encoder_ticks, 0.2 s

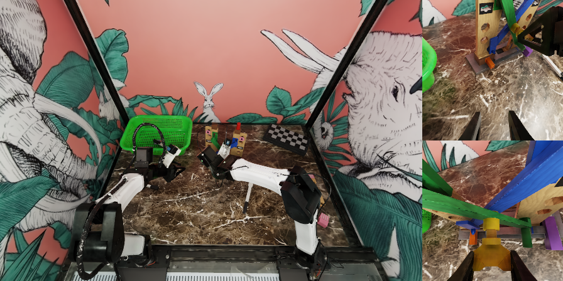R joints 53 114 87 -32 39 60, 380 6 138, 74 -8 -67, -27 -95 -18, 39. L joints 0 78 42 -12 44 26, 329 187 149, 47 -70 -54, -74 -65 18, 32. Camera -122 54 879, 64 0 -77, 1 -100 1
2646,3343,3037,1686,2495,2735,39,2051,2935,2523,1913,2545,2339,32

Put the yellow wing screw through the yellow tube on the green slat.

2644,3346,3041,1684,2491,2732,0,2051,2935,2523,1913,2545,2339,32
